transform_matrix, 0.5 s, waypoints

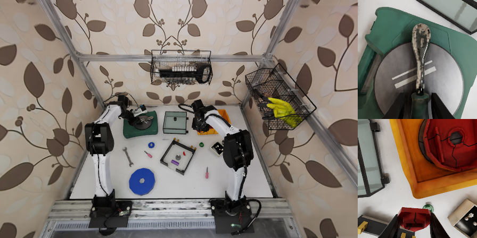R 424 -174 114, 28 -3 -96, -20 -98 -3, 41. L 516 229 77, 24 -44 -87, -87 -49 1, 36. Camera -121 -35 885, 63 -1 -78, -1 -100 0
right matrix: 0.937 -0.204 0.284 0.424 -0.205 -0.978 -0.027 -0.174 0.284 -0.033 -0.958 0.114; gripper: 0.041
left matrix: 0.428 -0.871 0.240 0.516 -0.755 -0.491 -0.436 0.229 0.497 0.005 -0.867 0.077; gripper: 0.036

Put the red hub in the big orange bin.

right matrix: 0.872 0.098 0.479 0.501 0.079 -0.995 0.060 -0.228 0.482 -0.014 -0.876 0.113; gripper: 0.035
left matrix: 0.428 -0.871 0.240 0.516 -0.754 -0.491 -0.436 0.229 0.498 0.006 -0.867 0.077; gripper: 0.037
